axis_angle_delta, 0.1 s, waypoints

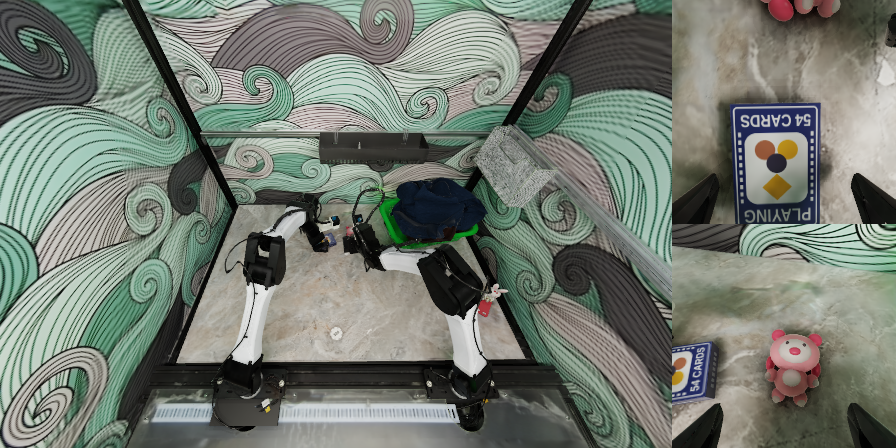R 497 -24 60, 80 20 -57, 24 -97 -1, 87. L 499 120 28, 11 -34 -94, -93 -38 3, 95. Camera -58 59 799, 65 0 -76, 0 -100 0

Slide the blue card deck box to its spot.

right position: 0.0 0.0 0.0; rotation: -0.97 0.13 -0.22 0.4; gripper: 8.7
left position: 0.9 -0.6 -0.4; rotation: -0.16 -0.80 0.58 1.9
